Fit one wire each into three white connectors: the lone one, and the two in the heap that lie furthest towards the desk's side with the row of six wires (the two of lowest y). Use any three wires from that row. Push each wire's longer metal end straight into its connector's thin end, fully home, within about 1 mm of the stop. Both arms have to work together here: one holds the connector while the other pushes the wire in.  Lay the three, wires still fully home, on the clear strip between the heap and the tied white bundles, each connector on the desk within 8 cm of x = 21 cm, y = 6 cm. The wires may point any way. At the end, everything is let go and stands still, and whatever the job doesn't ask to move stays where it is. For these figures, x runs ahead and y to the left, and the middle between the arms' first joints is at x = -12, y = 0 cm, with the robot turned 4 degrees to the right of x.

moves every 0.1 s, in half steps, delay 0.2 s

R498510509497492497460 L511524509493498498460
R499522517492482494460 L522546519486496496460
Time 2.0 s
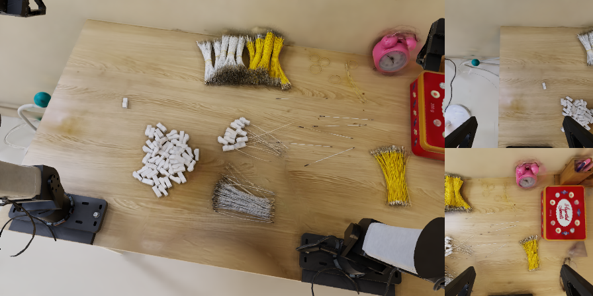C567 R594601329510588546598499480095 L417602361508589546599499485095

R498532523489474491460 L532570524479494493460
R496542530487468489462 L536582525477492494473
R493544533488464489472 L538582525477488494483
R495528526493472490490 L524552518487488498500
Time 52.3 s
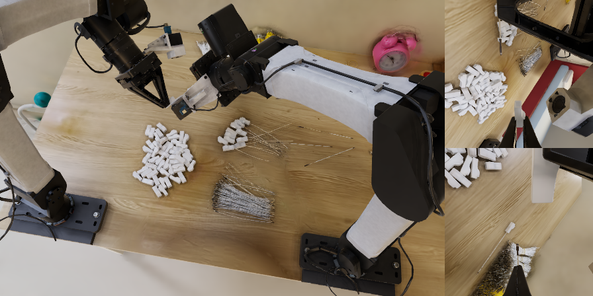C567 R494647353457580542443440556000 L477640334555567450552426457009

R467448486512492511500 L502498506
R470448488511494509500
R469448486512494511500
R470448488512494511500
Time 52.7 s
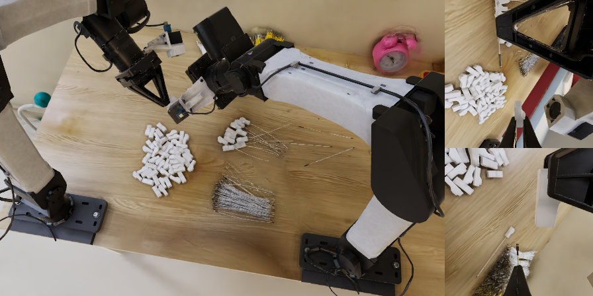C567 R492647351456580541442440555000 L478640335556567451551426457009

R476448494512496511500
R481448499512498511500
R482448501512498511500
R482448501511498509500
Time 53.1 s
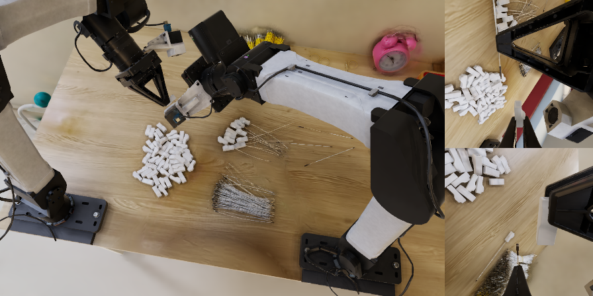C567 R490647349455580540441440553000 L478640335556567451551426457009

R484448501511498509500
R484452502509498510500
R487462506509500508500
R491476507505500505500
R493486506
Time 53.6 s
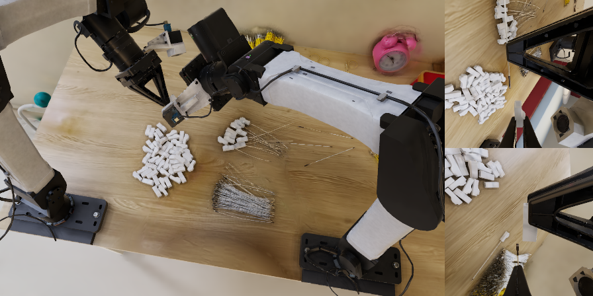C567 R489643348452577542442437551000 L478640335556567451551426457009

R497492503
R499496502
hold
hold
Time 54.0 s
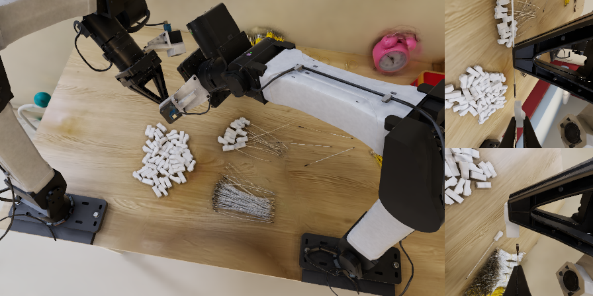C567 R488640349451576543443434549000 L478640335556567451551426457009

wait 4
R502504499
R502504499
hold
R503506497
R506508492
R506508492
R506508492
R506508492
R507508494
R507506494
R503504497
hold
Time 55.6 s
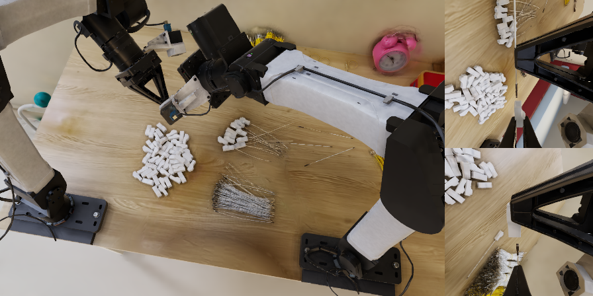C567 R488640349451576543443435549000 L478640335556567451551426457009

hold
hold
R497500497499502502500
R492500494
R494500493
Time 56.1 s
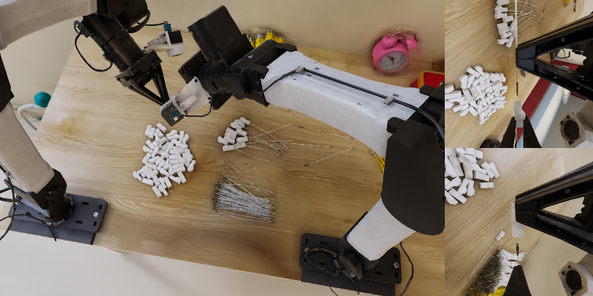C567 R489641348451576543443435550000 L478640335556567451551426457009

R495500497
R495500495
R492500494500500500500
R488500489500498500500
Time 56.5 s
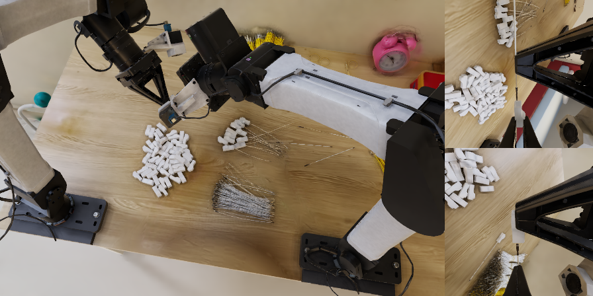C567 R488641347451576543443435550000 L478640335556567451551426457009

R488500489500496500500
R492500494
R497500497
hold
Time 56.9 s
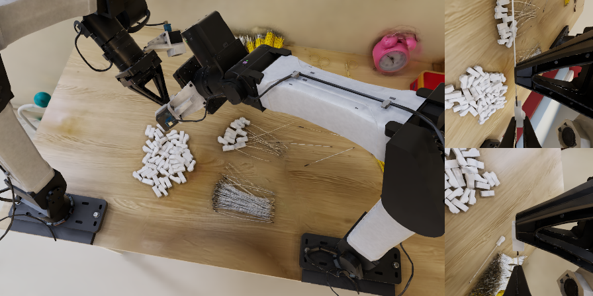C567 R486641346450576542443435549000 L478640335556567451551426457009

hold
R494500493
R489500491500496500500
R486500487
R485500485498494501500
R488500489
R491500492
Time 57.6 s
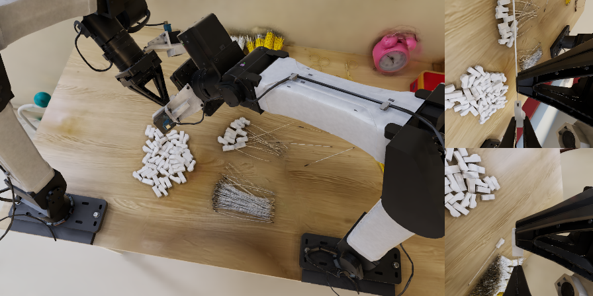C567 R485641344450576542442434548000 L478640335555567451551426456009

R493500491
R494500493
R493502491
R493500491
R493500491
R494502493
R494502493
R494500493
R495500495
R495500495
R495500495
R497500497
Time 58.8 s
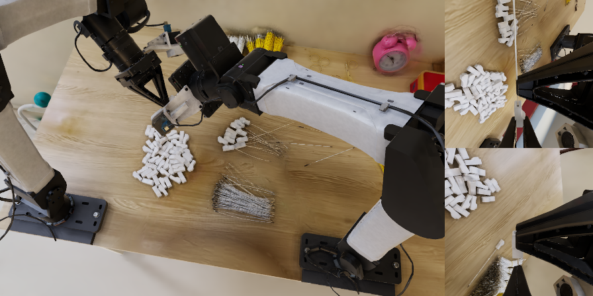C567 R484640344450576542442435548000 L477640335555567450552426457009

R497500497
R497500497
R497500497
R497500497
R497500497
R497500497
R497500497
R497500497
R498502499500498500517
R498502499500498500517
R498502501500500500512
R511500518505506496500 L496500493
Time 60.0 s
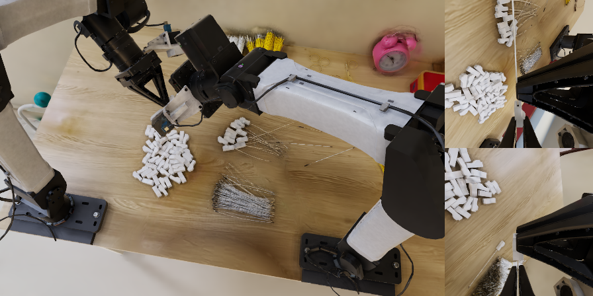C567 R483640342448576539441435548011 L478640335556567451551426456009

R512500520506506498500 L496500495
R511500518506506498500 L496500495
R521476509506506498500 L496500495
R529454498506506498500 L496500495
R558448500498514494500 L497504497501504504492
R583446506494522493500 L498508499504508507492
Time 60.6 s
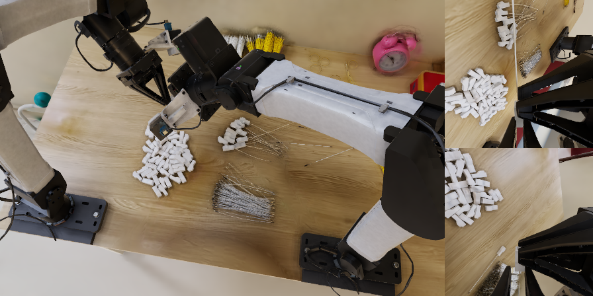C567 R482640341447576537440435548017 L478640336556567452551426456009

R580460511493522491500 L498510499505508509492
R587492515487528489500 L496520507511516516492
R588518517480532487500 L494530510517526522492
R577522515480530487500 L494530510515526523492
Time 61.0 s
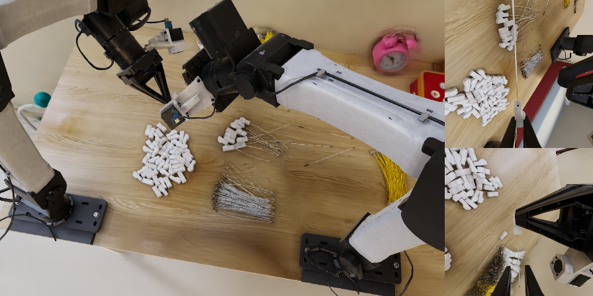C567 R491633342451577540443437553017 L478640337555568452551427454009

R582522516480534487500 L490532509517530524492
R583526516478536488500 L486534510520532526492
R572526513482532488500 L488530508517528524492
R580532512480534489500 L489532512521530523492
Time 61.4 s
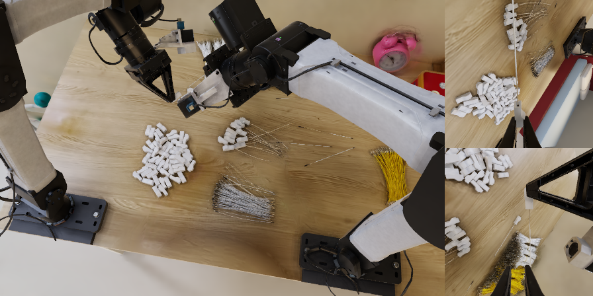C567 R502635345460583538448445565017 L480643340545576453550435442009

R584536509478536488500 L486532516524532524492
R570534505480530489500 L487528514521528521492
R580540502476534488500 L488530518523530523492
R583546499473536487500 L490532522526532524492
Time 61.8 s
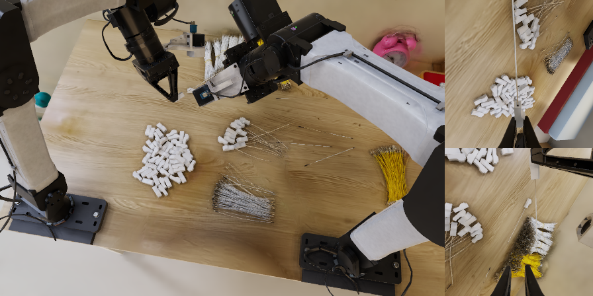C567 R512638347468587537457452577017 L480647342533584456546446430009

R572542496476532488500 L489528520522528521492
R579546494475534486500 L492530523524530520492
R582548489473536487500 L492534531528532519492
R571542488476530488500 L496530530525528516492
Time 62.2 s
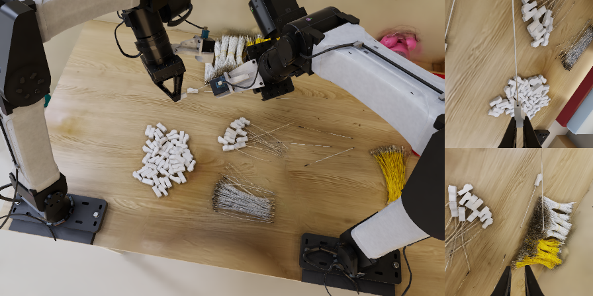C567 R523642349476591533468460586017 L481650344521590462539456419009

R581548483473534487500 L501532533529530515492
R585552476471536485500 L503534539533532514492
R570548474473530487500 L504528534528528511492
R578554467471534485500 L508532541532530510492
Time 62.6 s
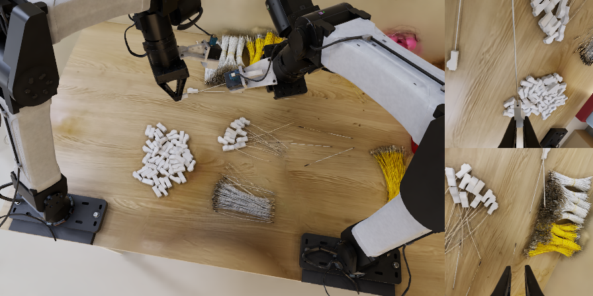C567 R532645349483594529481468593017 L481653347511594469530467410009

R584560459467536486500 L509534547534532511492
R570552461471530487500 L508530541530528510492
R578554459470534488500 L512540542532530510492
R573552456470534488500 L513544546533530507492
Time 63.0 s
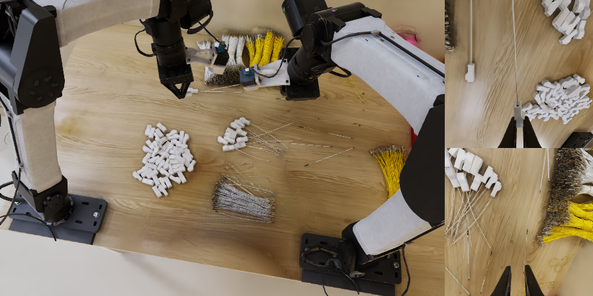C567 R542649348489597522495477597017 L483657351505598480518480404009

R564550455472530489500 L511542540531526508492
R558548456472526489500 L504552528523520508492
R546542458476520490500 L500556521515514508492
R541538461477518492500 L496558516510508507492
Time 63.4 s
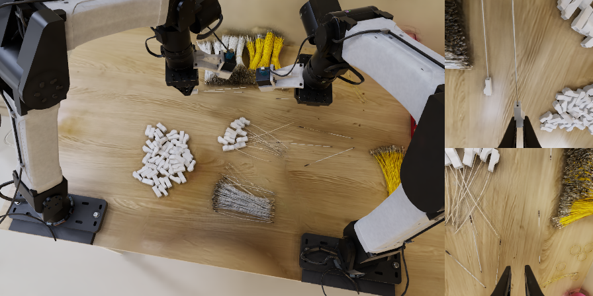C567 R550654346494599515508486599017 L486661356503600493506492400009

R539536460479516491500 L498554513510506506492
R535534463481514491500 L496546509510506506492
R531532462481512491500 L496538509510506506492
R528530465481512493500 L498534509508504506492
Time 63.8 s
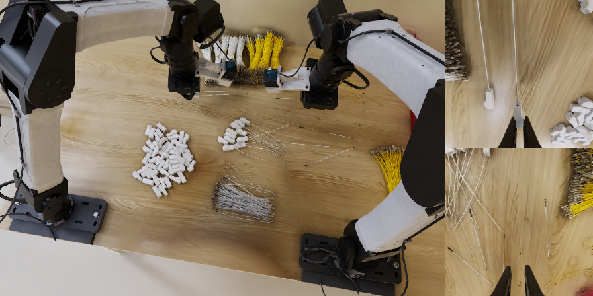C567 R554657345495599511515490598017 L486667357502600496502495400009

R528530467481512493500 L498534507506504507492
R529530465481510493500 L495534505506504507492
R527530463481510493500 L493534504506504507492
R523526464483508492500 L492528502504504507492
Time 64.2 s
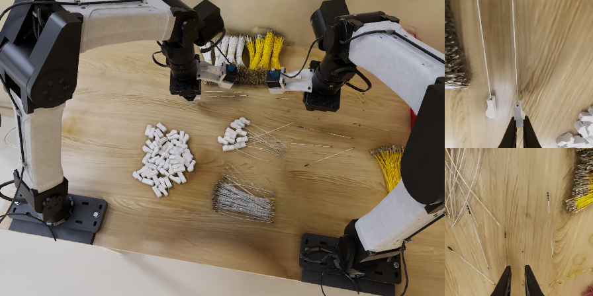C567 R556658344496600509519492598017 L487670358503600498501497400009

R520524467483506492500 L494522502504504507492
R518522468485506492500 L492520502504504507492
R518522468486506494500 L492516502504502507492
R518520468486504494500 L492516500504502507492
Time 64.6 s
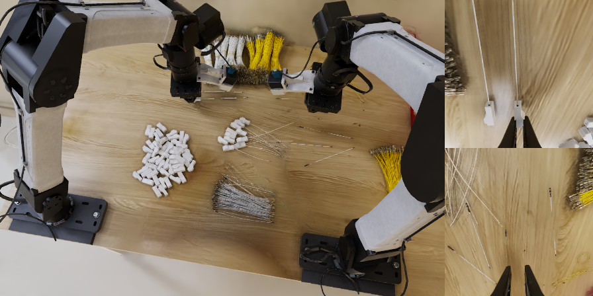C567 R557659344497600508520493598017 L487672359503600498501498400009

R516520468486504494500 L492516500504502507492
R514514475488504495500 L492514500504502507492
R510510483491502496500 L496510499
R506506490 L498504501
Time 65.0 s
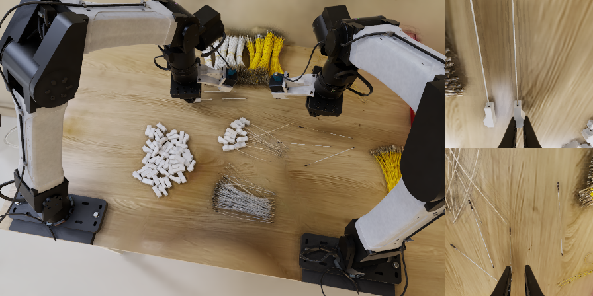C567 R558660341498600505522496598017 L486673359501600499500499400009

R503502495
hold
hold
hold
